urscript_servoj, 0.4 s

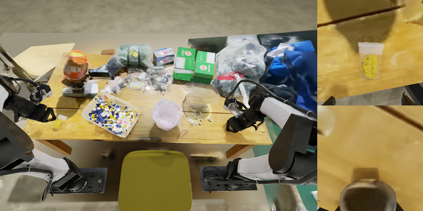R joints -20 83 45 -49 -7 -43, 222 -367 33, 10 10 -99, 39 -92 -6, 46. L joints 38 90 68 -62 10 53, 250 473 102, 19 -6 -98, -26 -97 1, 71. Camera -83 -3 714, 53 -2 -85, -2 -100 2
servoj([-0.3545, 1.4446, 0.7820, -0.8629, -0.1283, -0.7461]) # right
rq_move(128) # right
servoj([0.6699, 1.5779, 1.1855, -1.0752, 0.1729, 0.9271]) # left
rq_move(57) # left

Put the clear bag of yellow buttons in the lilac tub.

servoj([-0.0117, 1.3466, 1.0533, -1.1463, -0.0742, -0.3637]) # right
rq_move(254) # right
rq_move(54) # left
